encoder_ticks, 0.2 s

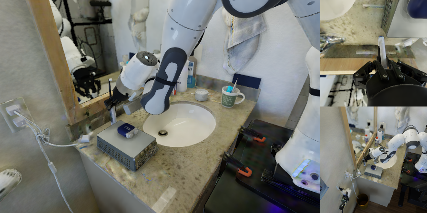R joints 36 45 -24 -113 -14 195 36, 724 194 111, 67 6 -74, -6 100 2, 30. Camera 116 584 516, 54 -67 -51, -78 -63 -1
2462,2556,1770,763,1891,4271,2453,30

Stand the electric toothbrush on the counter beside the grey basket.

2461,2560,1771,769,1890,4268,2455,0
